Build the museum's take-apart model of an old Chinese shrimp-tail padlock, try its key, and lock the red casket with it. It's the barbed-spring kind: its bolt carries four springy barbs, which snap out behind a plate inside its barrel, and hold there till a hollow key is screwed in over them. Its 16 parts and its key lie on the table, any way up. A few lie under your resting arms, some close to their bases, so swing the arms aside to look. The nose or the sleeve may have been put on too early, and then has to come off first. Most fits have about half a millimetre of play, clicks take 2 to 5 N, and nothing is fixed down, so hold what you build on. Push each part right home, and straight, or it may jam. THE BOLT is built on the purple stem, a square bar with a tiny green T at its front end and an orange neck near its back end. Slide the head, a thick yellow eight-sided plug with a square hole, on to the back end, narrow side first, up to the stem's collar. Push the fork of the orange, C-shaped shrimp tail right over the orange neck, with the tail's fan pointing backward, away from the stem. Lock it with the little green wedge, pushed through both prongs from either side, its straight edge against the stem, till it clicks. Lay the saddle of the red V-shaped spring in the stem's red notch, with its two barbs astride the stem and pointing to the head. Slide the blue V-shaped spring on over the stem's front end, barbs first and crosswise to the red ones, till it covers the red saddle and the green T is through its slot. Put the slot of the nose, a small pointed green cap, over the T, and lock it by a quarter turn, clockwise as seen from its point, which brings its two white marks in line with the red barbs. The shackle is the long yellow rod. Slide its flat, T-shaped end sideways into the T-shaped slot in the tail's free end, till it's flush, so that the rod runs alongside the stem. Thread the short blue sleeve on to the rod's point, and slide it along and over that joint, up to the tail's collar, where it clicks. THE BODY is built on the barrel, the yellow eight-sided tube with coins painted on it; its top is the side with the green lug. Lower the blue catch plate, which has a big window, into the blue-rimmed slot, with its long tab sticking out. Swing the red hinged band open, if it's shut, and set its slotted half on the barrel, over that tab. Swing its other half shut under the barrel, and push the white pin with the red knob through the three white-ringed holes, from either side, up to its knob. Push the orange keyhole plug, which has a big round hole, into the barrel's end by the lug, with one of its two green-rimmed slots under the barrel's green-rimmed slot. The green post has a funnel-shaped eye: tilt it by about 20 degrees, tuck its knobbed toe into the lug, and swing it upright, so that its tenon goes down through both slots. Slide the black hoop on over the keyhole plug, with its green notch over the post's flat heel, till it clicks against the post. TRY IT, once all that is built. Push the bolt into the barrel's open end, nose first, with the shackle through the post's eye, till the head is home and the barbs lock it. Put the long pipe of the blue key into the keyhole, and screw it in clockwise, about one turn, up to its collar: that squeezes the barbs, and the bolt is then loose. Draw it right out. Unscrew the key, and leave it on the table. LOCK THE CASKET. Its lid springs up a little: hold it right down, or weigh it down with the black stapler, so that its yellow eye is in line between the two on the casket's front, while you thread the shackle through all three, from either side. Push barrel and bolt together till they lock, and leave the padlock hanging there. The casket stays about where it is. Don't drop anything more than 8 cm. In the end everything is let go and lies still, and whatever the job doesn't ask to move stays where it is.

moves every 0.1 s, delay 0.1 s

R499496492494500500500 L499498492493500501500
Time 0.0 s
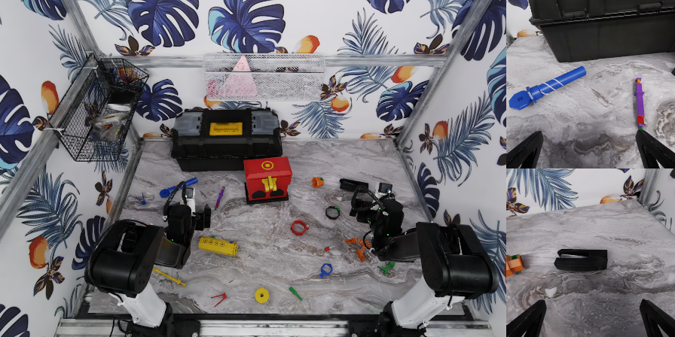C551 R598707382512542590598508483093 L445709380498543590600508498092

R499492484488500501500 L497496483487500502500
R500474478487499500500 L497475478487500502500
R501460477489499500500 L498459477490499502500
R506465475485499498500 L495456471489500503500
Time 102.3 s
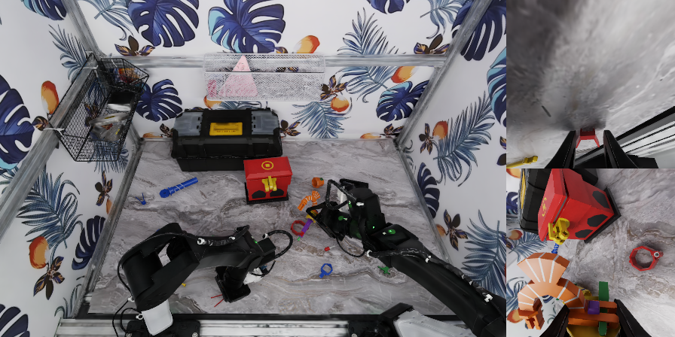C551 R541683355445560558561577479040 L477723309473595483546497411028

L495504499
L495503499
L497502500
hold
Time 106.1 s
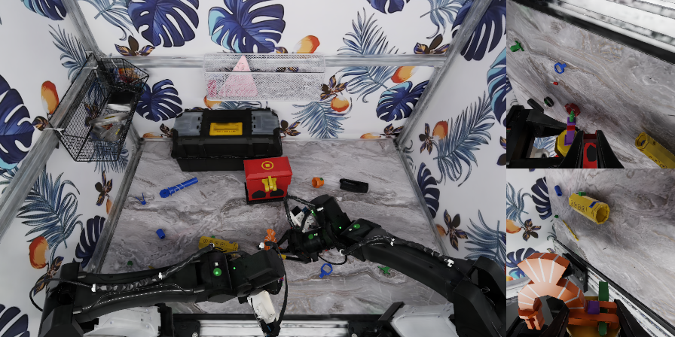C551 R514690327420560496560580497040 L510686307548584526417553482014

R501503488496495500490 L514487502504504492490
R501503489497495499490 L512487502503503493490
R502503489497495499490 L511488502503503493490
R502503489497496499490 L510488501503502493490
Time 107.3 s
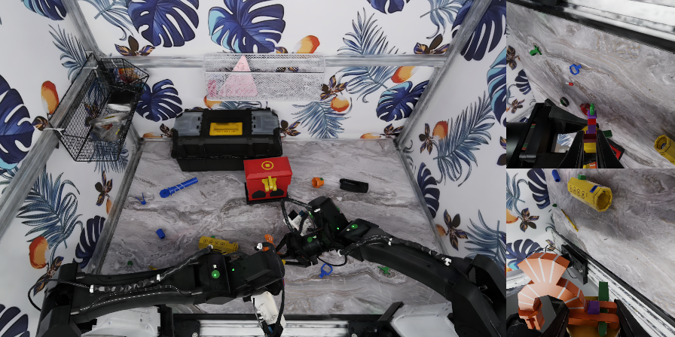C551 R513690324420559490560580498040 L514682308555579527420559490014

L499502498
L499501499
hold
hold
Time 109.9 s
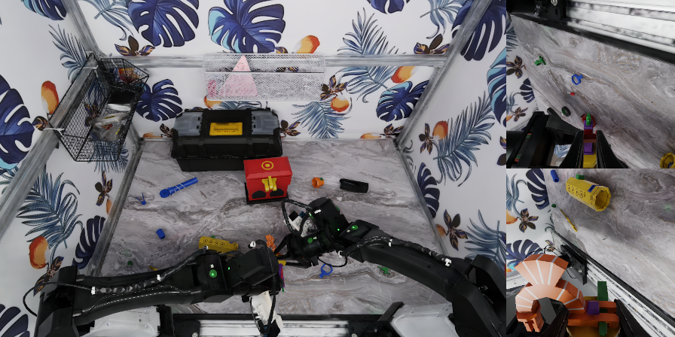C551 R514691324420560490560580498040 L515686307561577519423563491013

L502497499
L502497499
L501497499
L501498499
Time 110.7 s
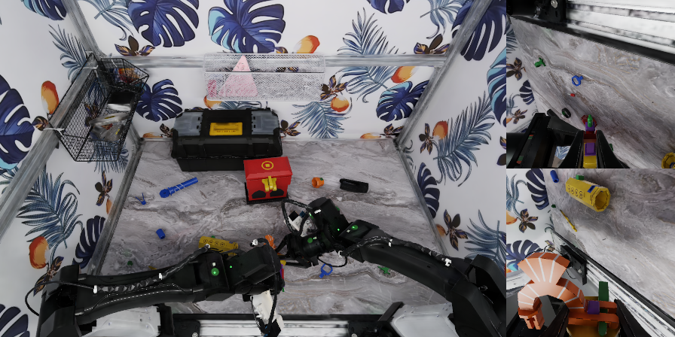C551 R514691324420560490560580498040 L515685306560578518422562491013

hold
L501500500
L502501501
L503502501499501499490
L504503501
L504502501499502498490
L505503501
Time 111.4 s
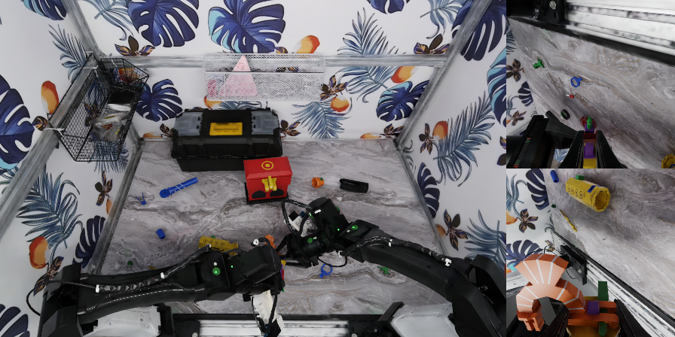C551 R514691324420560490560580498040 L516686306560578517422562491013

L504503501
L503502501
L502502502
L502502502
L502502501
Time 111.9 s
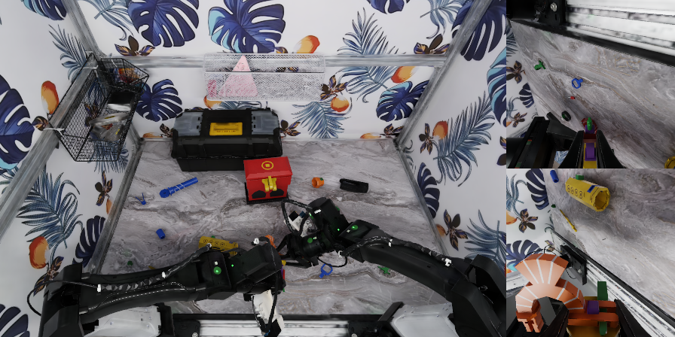C551 R514691324420560490560580497040 L516686306560578516422562492013

L502502501
L502503501
L502503501
L501502501
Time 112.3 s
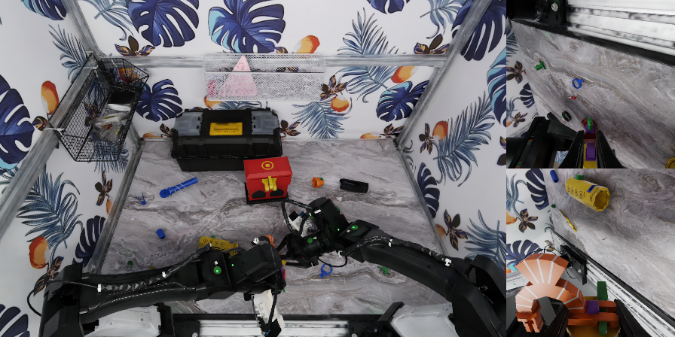C551 R514691324420560490560580498040 L516686306561578515422562492013

L501502501
L500502501
hold
hold
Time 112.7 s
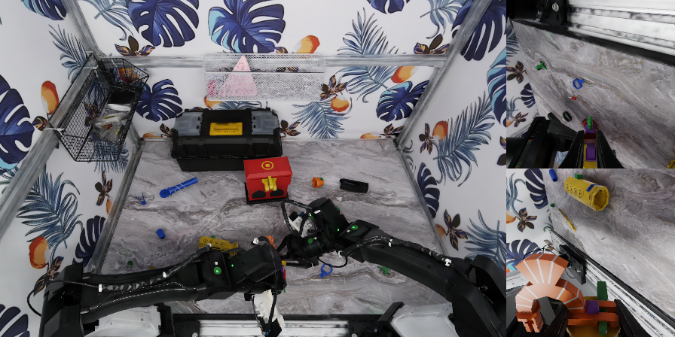C551 R514691323421560490561579498040 L517687307561577515423563492013

hold
hold
hold
hold
hold
L500501499
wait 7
L499501500
L499501501
L499500501
L498500502
L498500501
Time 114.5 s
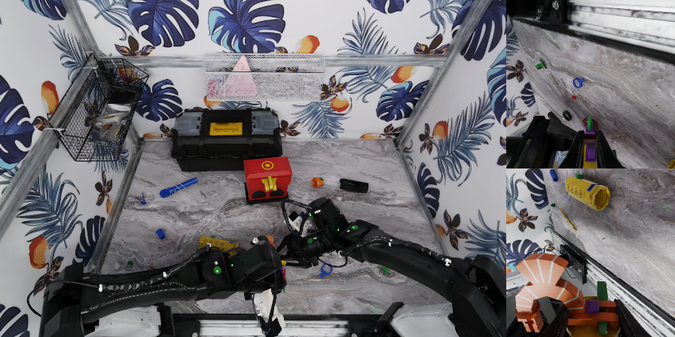C551 R514691323420560490560580497040 L517687307562577516423563492013

L498499501
L497499501
L497498501
L497498501
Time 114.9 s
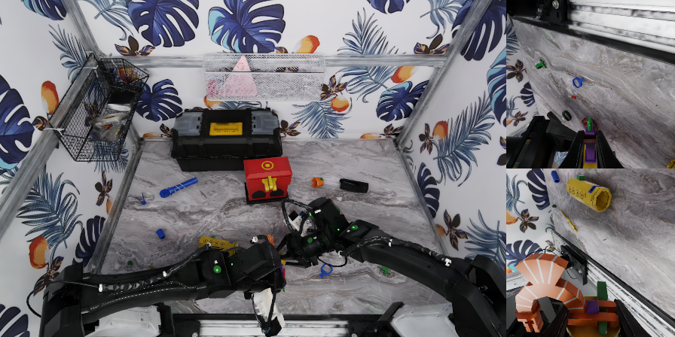C551 R514691324420559490560580498040 L516687307562577516423563491013

L497497500
R501502499 L496497500
R501502499 L496496500
R501502499 L496496500
R501502499 L496496500
R501502499 L496496500
R501502499 L496496500
R502502499 L496496500
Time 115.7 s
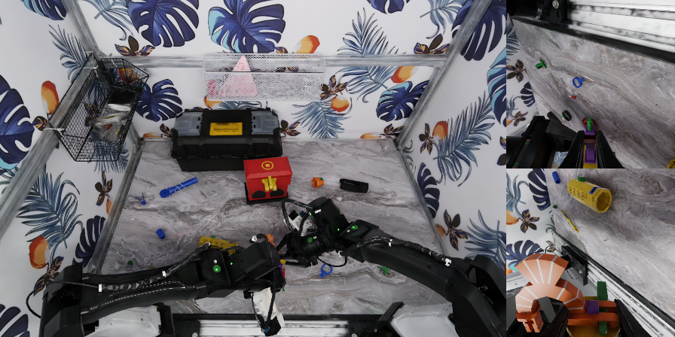C551 R513690324420559491559580498041 L516686308562577515423563491013

R502502498 L497497500
R502503499 L498497500
R503504499 L499499501
R503504500 L500500500
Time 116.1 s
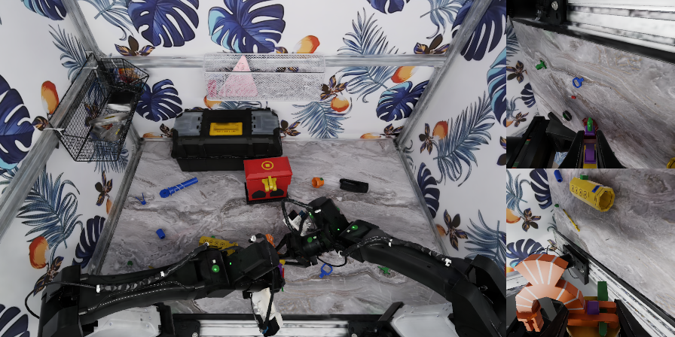C551 R513690324419558490559581498041 L516686307562577515423563492013

R503504500
R503504500
R503504500
R502503500
R502503500
R502503500
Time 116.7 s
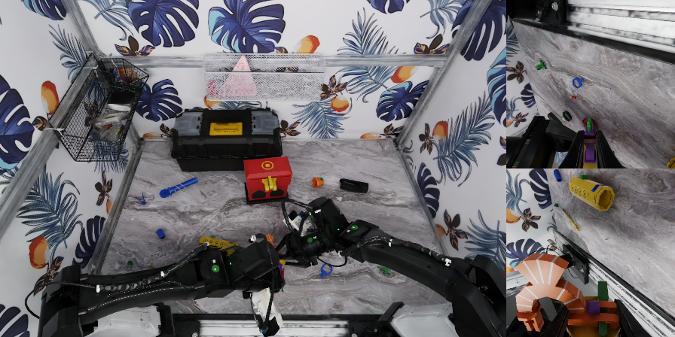C551 R513690324419558490559581498041 L516686307562577515423563492013

R502503500
R502502501
R501502501
hold
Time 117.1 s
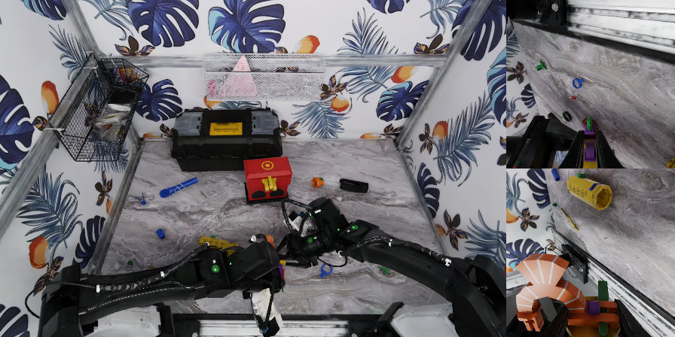C551 R513690323420559489559580497041 L516686307562577515423563492013

hold
hold
hold
hold
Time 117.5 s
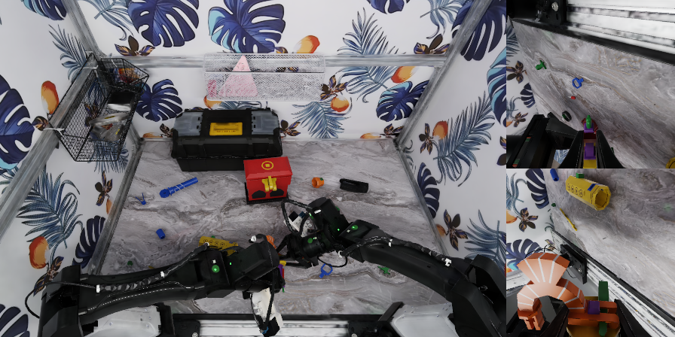C551 R514691323420560490560580497041 L516686307561578515423563492013

L500499501
L500499501500501501490
L500499501
L500500502499501502490
L501501502
L501502501
L502503499
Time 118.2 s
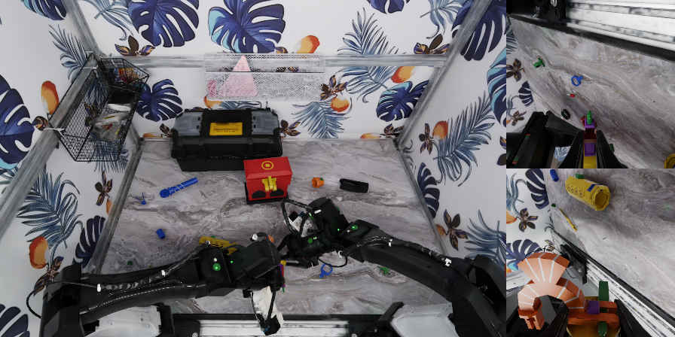C551 R514691323420560490560580498041 L516686308560578516422562491013

L502503499
L502503499
L503504498
L503504498
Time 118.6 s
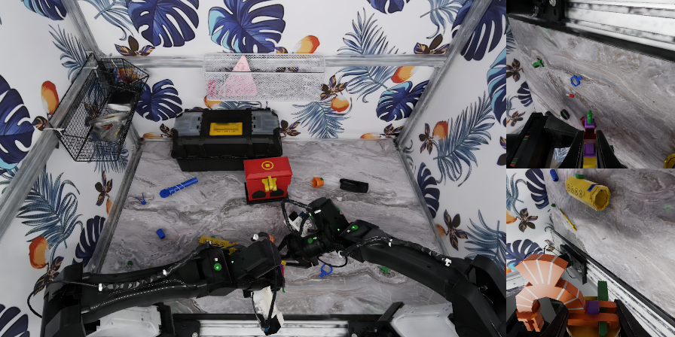C551 R514691323420560490560580498041 L516686308560579516422561491013

L504504498
L503504498
L503504498
L503503498
L503503499
L503503498
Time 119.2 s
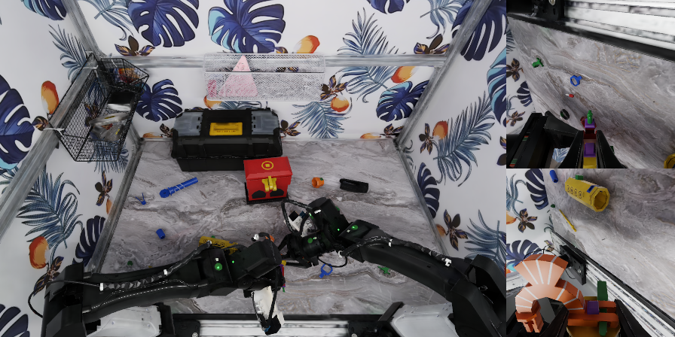C551 R514691324421560490561580498041 L516687308559579516421561491013

L502502498
R499498499 L502502498
R499497499 L502502499
R499497499 L502501498
R499497499 L500500499
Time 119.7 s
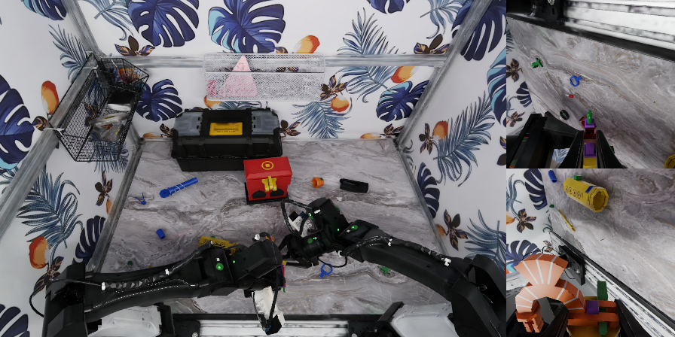C551 R514691324421561490561579498041 L516687308559579516421561491013

R498497499 L499499500
R498497499 L498498501500500500490
R498497499 L497497501
R498497500 L497497500502497500490
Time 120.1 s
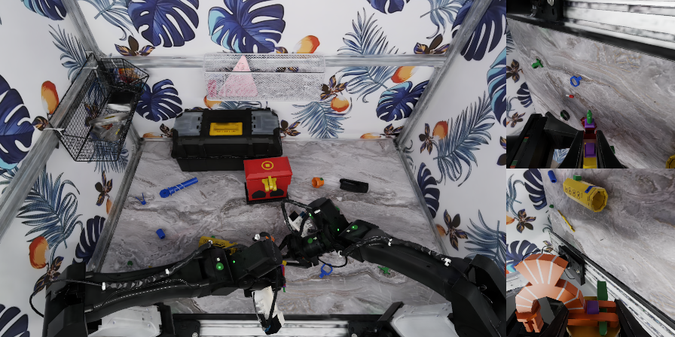C551 R514691324421561490561579498041 L516687309559579516421561492013

R499497500 L497496499504496500490
R499497499 L497496499507493501490
R499498499 L496497500508492501490
L496497500508491500490
L496497499508491500490
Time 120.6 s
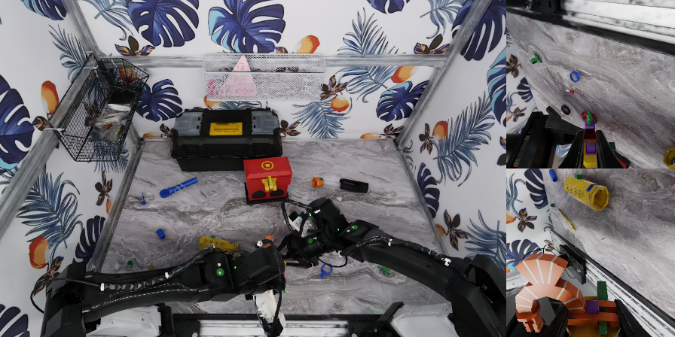C551 R514691323421560490560580498041 L516686308557578523421560493013

L497498500506492499490
L497499501503494499490
R500500502 L497499501501496499490
L497499500500497499490
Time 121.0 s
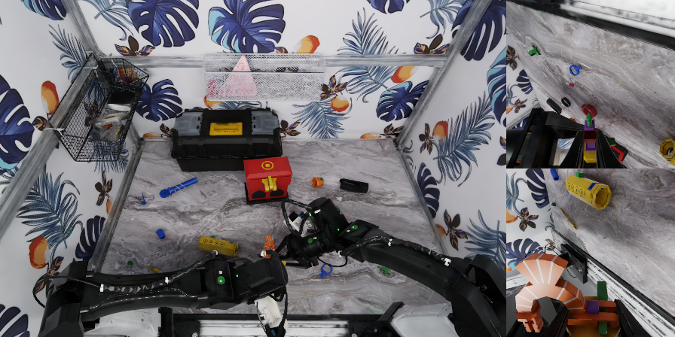C551 R514691323420559489560580497041 L516686308555577531420560493013

L497499500
L497499500
L498500499
L498500499
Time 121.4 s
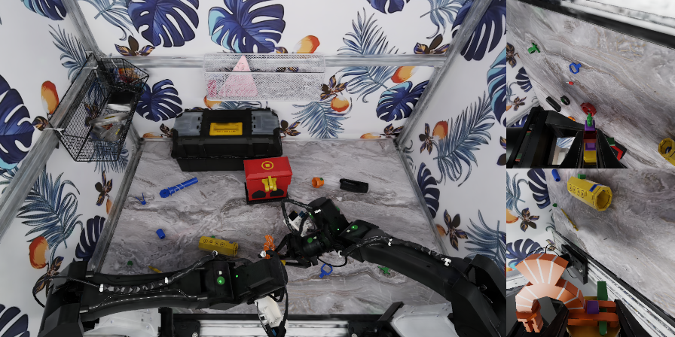C551 R513690324420559490559581498041 L516686308555577532421561492013

R501502500 L498500499
R502502500 L498500499
R501502500 L498501499
R501502500 L499501499
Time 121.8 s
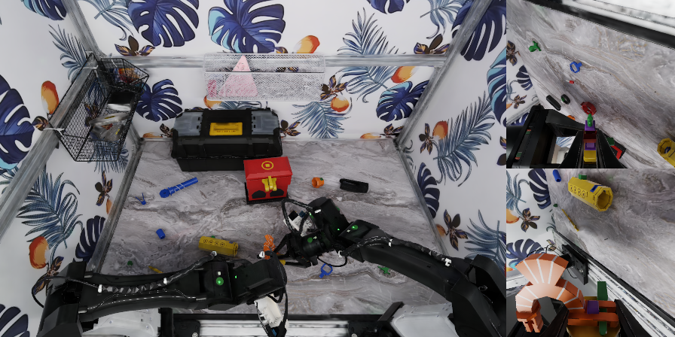C551 R513690324420559490559581498041 L516686308556576533421561491013

R502503500 L499501499
R501503500
R501502500
R501502500
R501502500
R501502500
R501502500
R501502500
R501502499
R501502499
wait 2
L499500500500501500490
L499500500500502500490
L500500500
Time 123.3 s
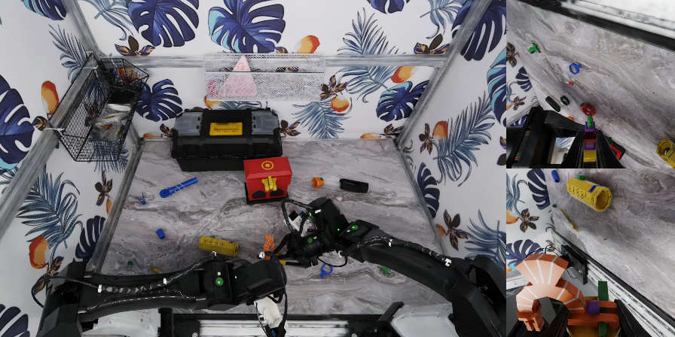C551 R514691324420559490560580498041 L516686308556577532421561491013

L500500500
L501501500
hold
L501502500
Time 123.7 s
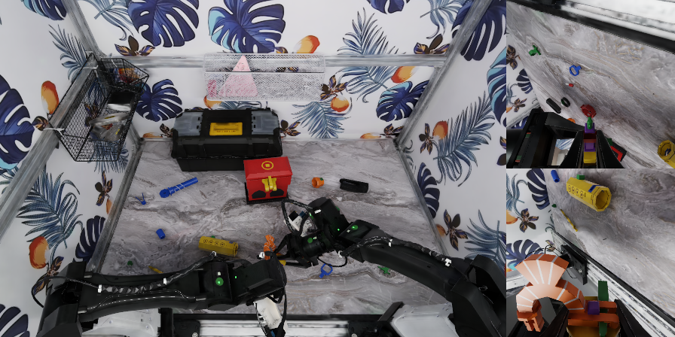C551 R514691324420559490560580498041 L516686307556577531421561492013

L502502500
L502502500
L503502501
L503502501
L502502501
L502502501
L502501501
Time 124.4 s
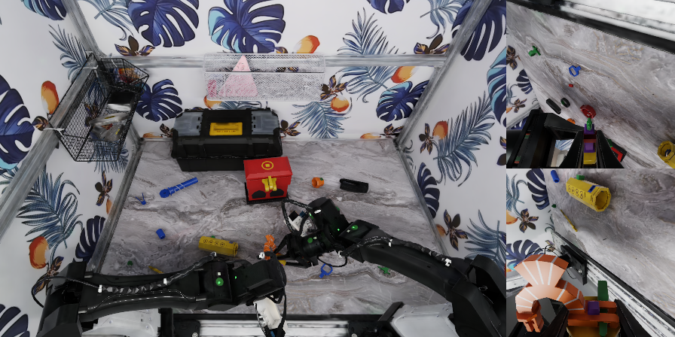C551 R514691324420559490560580498041 L516687307556577531421561492013

L502501501
L502501501
L502501501
hold
hold
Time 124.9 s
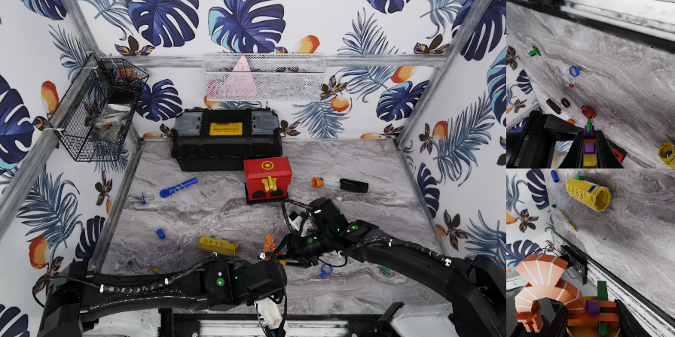C551 R514691324420560490560580498041 L516687307556577531421561492013

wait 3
L501501501
hold
L502502501
L501501501
hold
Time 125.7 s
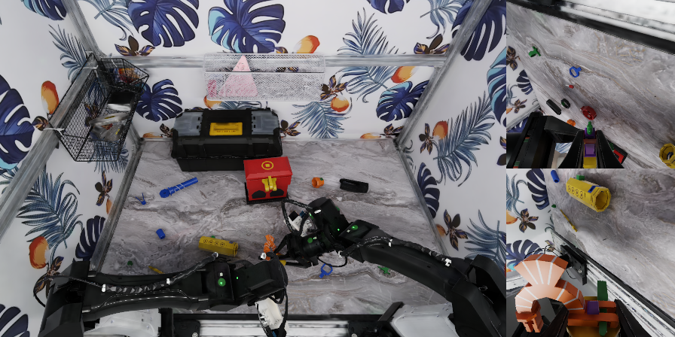C551 R514691324420560490560580498041 L517687307556577530421561492013

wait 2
L500500500500500500514
L500500501500500500513
L500500501500500500510
hold
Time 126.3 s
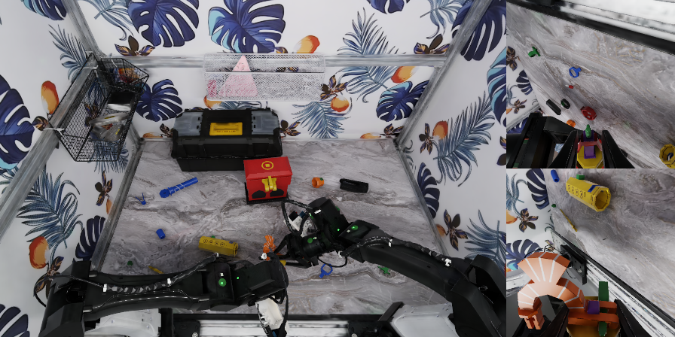C551 R514691324420559490560580498041 L517688307556577530421561492025

hold
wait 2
R504500524499513497490 L489483498498495498500
R508500547499525494490 L479468496496490495500
R514496569499536493490 L480469517493477490500
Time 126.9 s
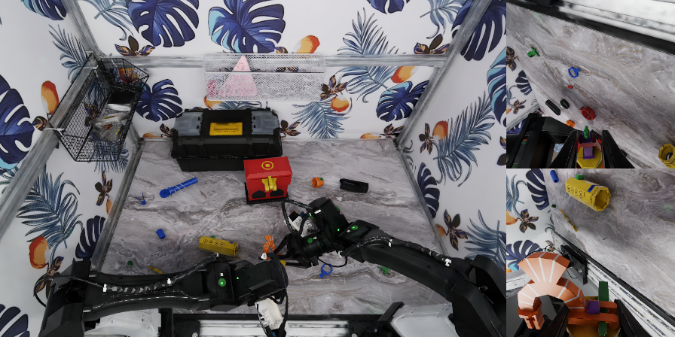C551 R514691325421560492561579494041 L515687307556577531421560491025

R519491585501543493490 L488474539490465485500
R525486591503546496490 L491493559488456484500
R530483591503547498490 L490503568488452484500
R537482588503548500490 L487504569489452480500
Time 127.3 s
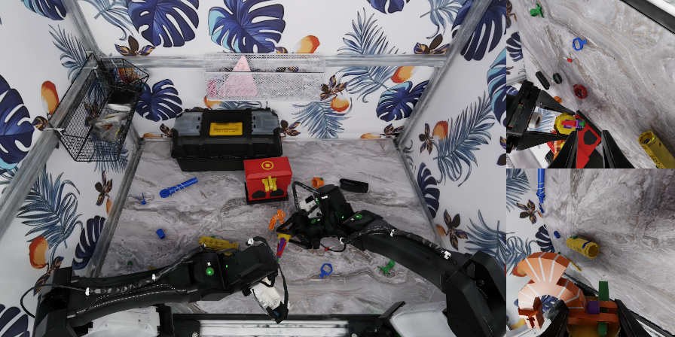C551 R520690345427565520559575470041 L510682319552574542435566463025

R541478587504549501490 L483505569491452478500
R546475583505548503490 L476507568492452477500
R551472580506548504490 L472508567493452476500
R550472570507542505490 L466508565495452475500
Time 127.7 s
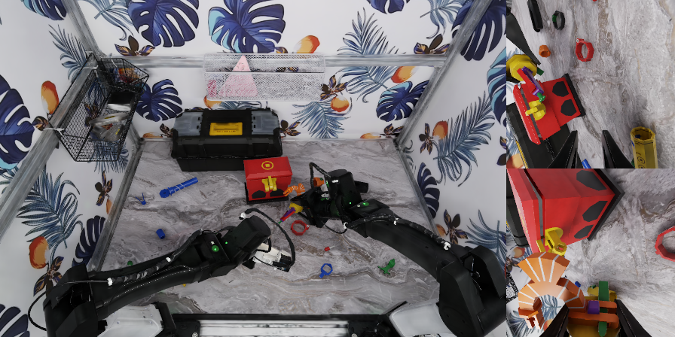C551 R532686367442565549540575448041 L503686341539572558473569433025

R548473561507536505490 L462508563497452474500
R523479531506521503490 L455507560499453474500
R499484505505508501490 L451507558500453473500
R479488482504498500490 L445507554503453473500
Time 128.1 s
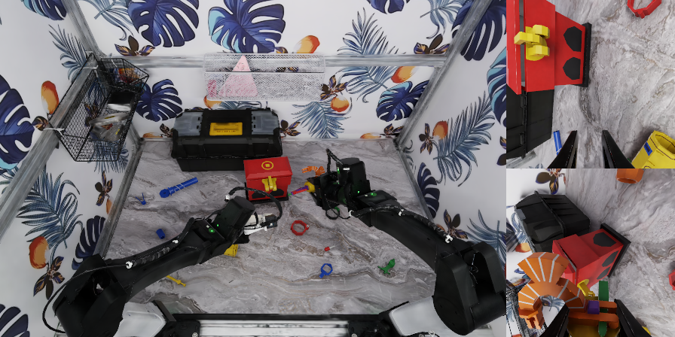C551 R543682380457562565521577440041 L489692360521569569522566428025

R469488468504492500490 L441508551504453473500
R472490462504491500490 L436509545506453473500
R477493464503492500490 L432508542508453473500
R482496468503493500490 L427507535511453474500
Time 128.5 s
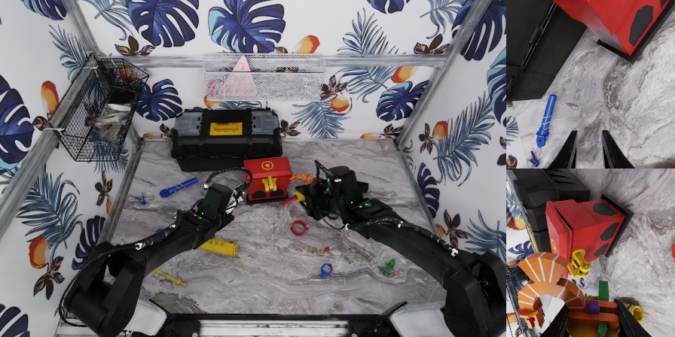C551 R532680369448560560527579445040 L468697375500566575566556450025

R484497471503494499490 L425507531512453474500
R492497483503498499490 L422507524514453475500
R498495495 L420508519516454476500
R504495504503504499490 L418508511518454477500
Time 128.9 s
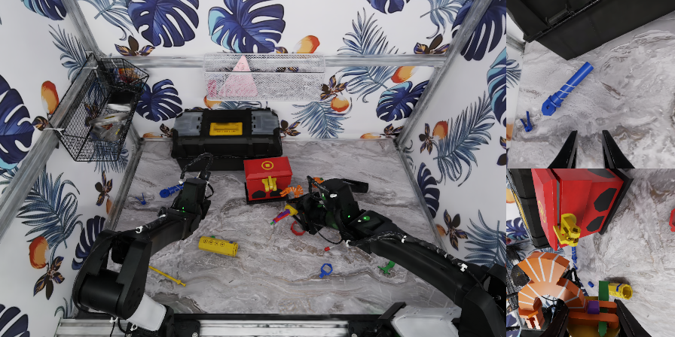C551 R525680358442560555532579448040 L443702384478563575591540493025

R505496506502504499490 L418508506519455478500
R505496506502504499490 L421506502520458480500
R505496506502504499490 L423506500521462483500
R504495505502504499490 L436517502514471489500
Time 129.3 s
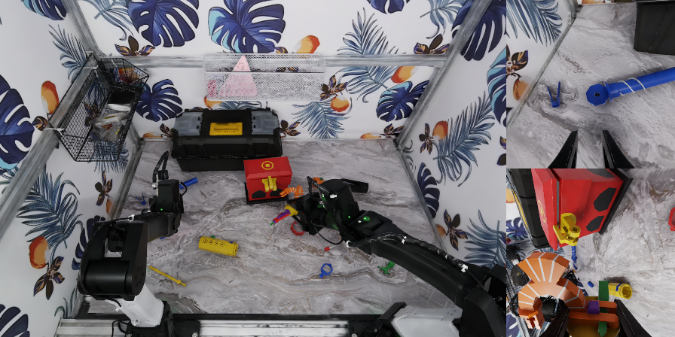C551 R526680358442560555532579448040 L416707384457560568590520539025

R503495504502503500490 L447528505508479493500
R502495503 L470521507505488496500
R500495502 L485504510506494498500
R499496502 L494486514508497500500
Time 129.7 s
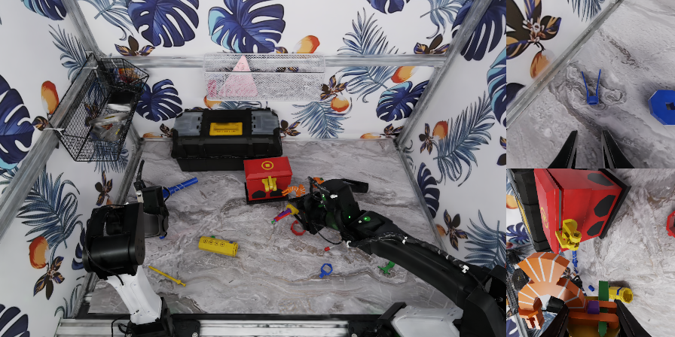C551 R527680359445560558532579448040 L401719382448562558581513558025

R499497501 L496484514508498500500
R499497501 L497487511506498500500
R499497501 L497489509505498500500
R499497501 L497491507504499500500
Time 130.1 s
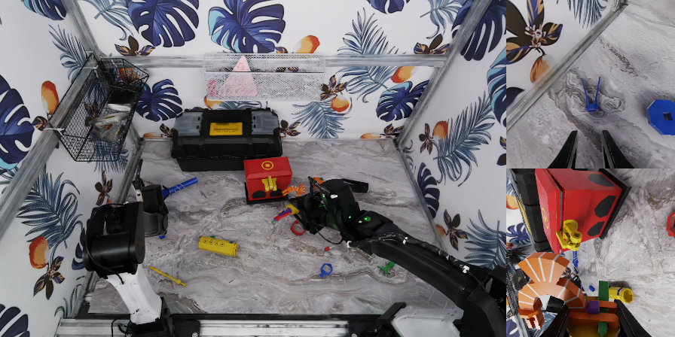C551 R527679359445560558531579448040 L401717384448560560580511559025

R499497501 L498494504503499500500
R499498501 L499497501
R499498501
R499498501
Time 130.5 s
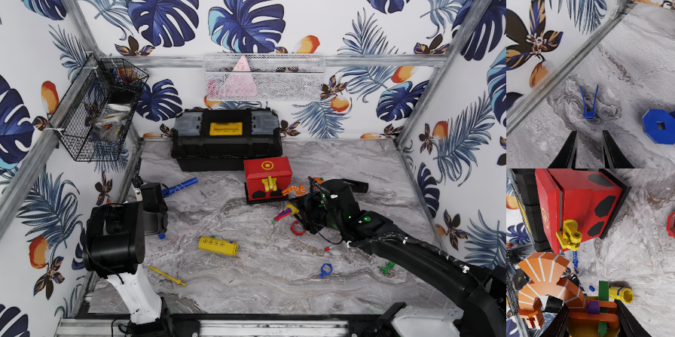C551 R527679359445560558531579448041 L400715386447558562580509560025

R499498501
R499498501
hold
hold
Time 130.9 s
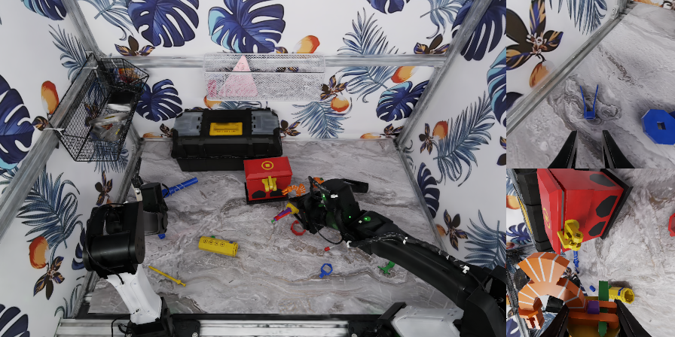C551 R527679360445559558531580448041 L400715386447558562580508560025

hold
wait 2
L495504504501500501500
L492509508503500502500
L489513511504500503500
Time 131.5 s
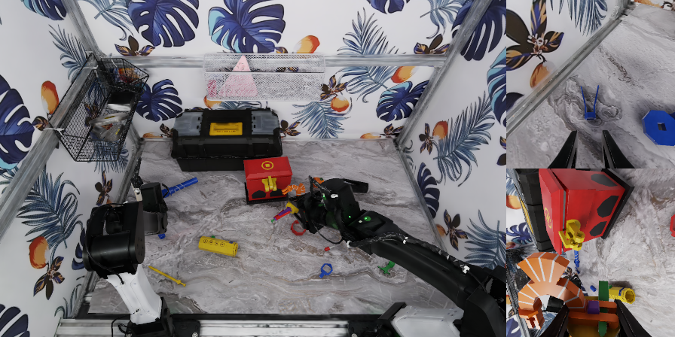C551 R526679360444559558531580448041 L400715386447557562579508560025

L491518511503501504500
L493516509502501504500
L495511510502501503500
L495508509
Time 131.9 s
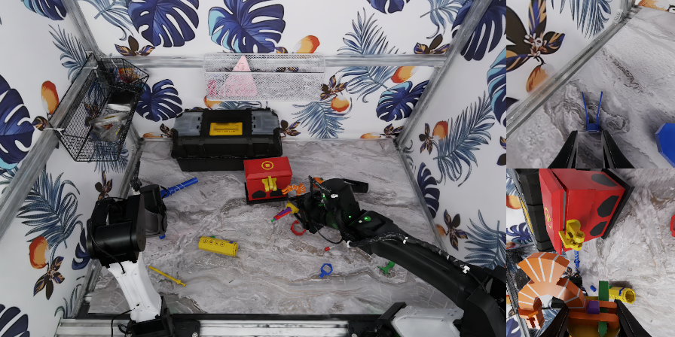C551 R526679360444559558531580448041 L397719389445554564578507562025

L495509507
L495512505
L496515504497502501500
L496516504497502501500
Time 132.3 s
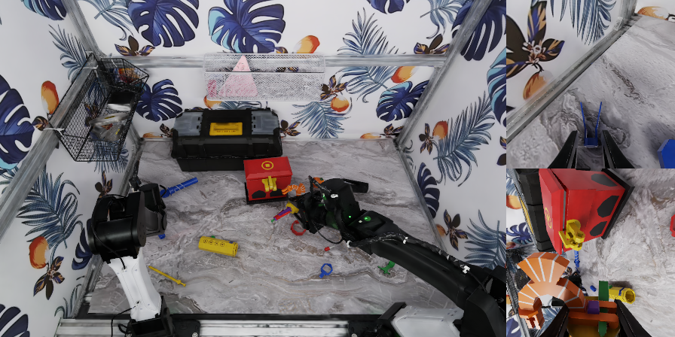C551 R526679360444559558531580448041 L395719391444551565578506562025

L498515502497502501500
L501513501497502500500
L502512500497503500500
L502511500497503500500
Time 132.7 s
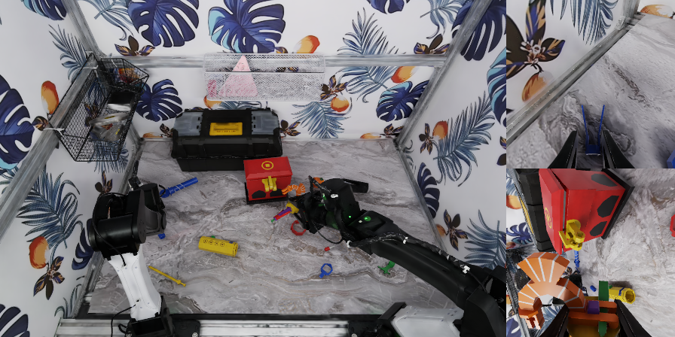C551 R526679360444559558531580448041 L394720392443551565578507563025

L502511499497503500500
L503511499497502500500
L503510499498502500500
L503507500
L502504500
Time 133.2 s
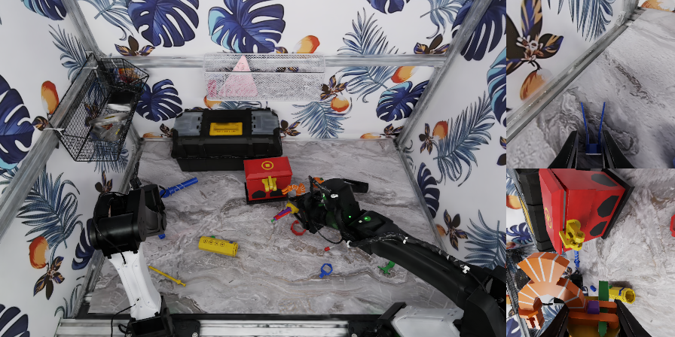C551 R526679360444559558531580448041 L394722392444552564578508562025

L502501500
hold
hold
L501502499
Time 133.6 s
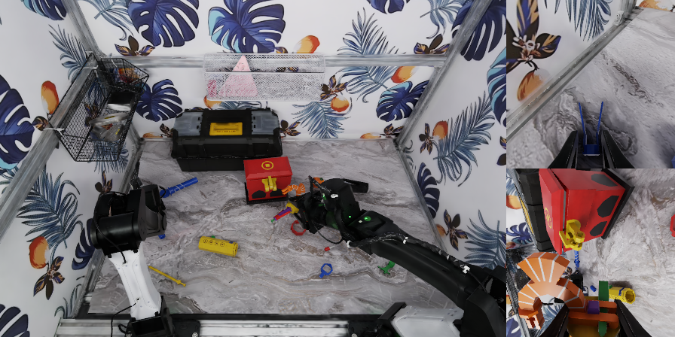C551 R526679360444559558531580448041 L394722392444552565579508561025

L501502498
L501502498
L501502498
L501502498
L500502498
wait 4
L500500500499500499475
L500500500499500499475
L500500500499500499487
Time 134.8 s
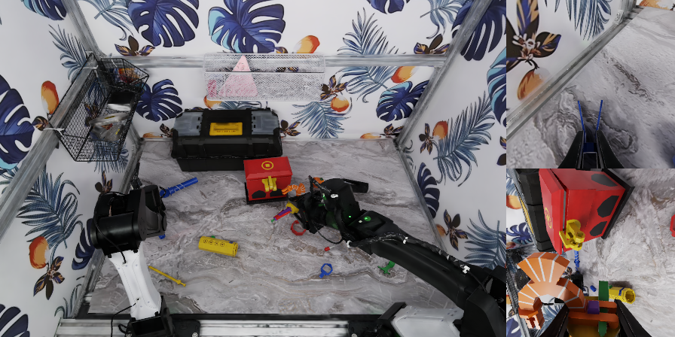C551 R526679360444559558531580448041 L394723392444552565579508561014

L500500500499500500487
L500500500499500500487
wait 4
R501503503497503497490 L504487498496502501490
R502506506495505493490 L508473496493504502490
R503506505495505494490 L528461501493511505490
